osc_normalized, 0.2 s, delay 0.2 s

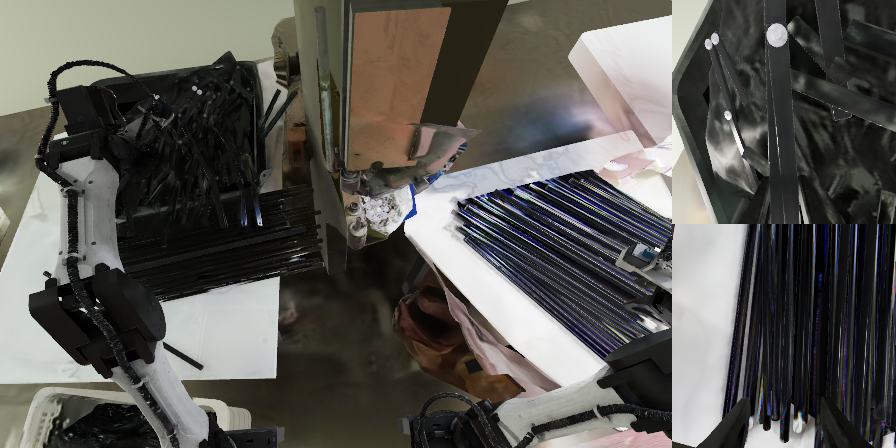R 205 -549 139, 29 18 -94, 73 -68 10, 50. L 563 369 190, 65 9 -76, -48 -73 -49, 20. Camera 54 12 798, 45 -3 -89, -7 -100 0

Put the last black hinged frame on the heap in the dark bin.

[0.000, 0.000, 0.000, 0.000, 0.000, 0.000, -0.06, 0.000, 0.001, -0.002, 0.006, -0.001, 0.005, 1.00]
